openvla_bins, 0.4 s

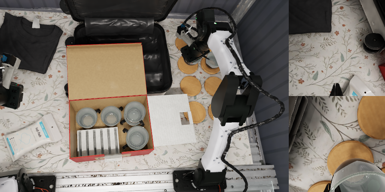R 176 -158 951, -22 19 96, 84 -46 28, 6. L -394 -23 717, 3 -21 98, 97 24 3, 0. Camera 886, 12 -35 -93

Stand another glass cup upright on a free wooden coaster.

126 131 140 128 128 128 0 128 128 128 128 128 128 0
